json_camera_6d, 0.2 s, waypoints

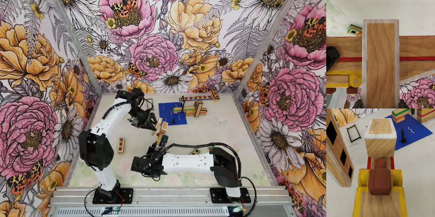R -23 193 766, 7 -40 92, 94 35 7, 31. L -42 97 759, 66 59 46, 25 -76 60, 31. Camera 866, 1 -64 -77
{"right": {"position": [-0.023, 0.193, 0.766], "rotation": [0.346, -0.851, -0.395, 0.935, 0.345, 0.075], "gripper": 0.031}, "left": {"position": [-0.042, 0.097, 0.759], "rotation": [-0.707, 0.283, 0.649, 0.253, -0.755, 0.605], "gripper": 0.031}}

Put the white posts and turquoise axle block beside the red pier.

{"right": {"position": [-0.031, 0.187, 0.771], "rotation": [0.365, -0.837, -0.408, 0.929, 0.354, 0.107], "gripper": 0.000}, "left": {"position": [-0.042, 0.097, 0.759], "rotation": [-0.706, 0.282, 0.649, 0.253, -0.756, 0.604], "gripper": 0.000}}
